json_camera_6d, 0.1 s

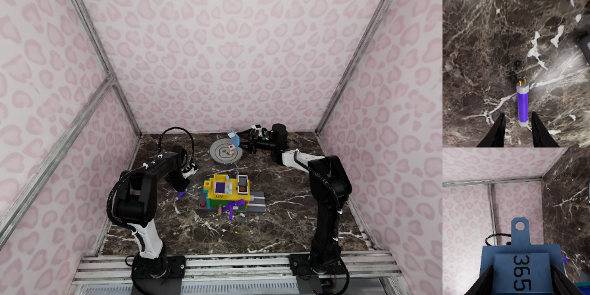R 82 -38 900, -95 -16 26, 7 71 70, 56. L -196 199 926, 1 64 77, 76 49 -42, 30. Camera 874, 0 -66 -75
{"right": {"position": [0.082, -0.038, 0.900], "rotation": [0.296, -0.684, 0.666, 0.067, 0.711, 0.700], "gripper": 0.056}, "left": {"position": [-0.196, 0.199, 0.926], "rotation": [0.645, -0.595, 0.480, 0.764, 0.492, -0.417], "gripper": 0.030}}

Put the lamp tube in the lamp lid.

{"right": {"position": [0.082, -0.038, 0.900], "rotation": [0.296, -0.684, 0.667, 0.067, 0.711, 0.700], "gripper": 0.016}, "left": {"position": [-0.197, 0.214, 0.938], "rotation": [0.645, -0.590, 0.486, 0.764, 0.494, -0.415], "gripper": 0.032}}
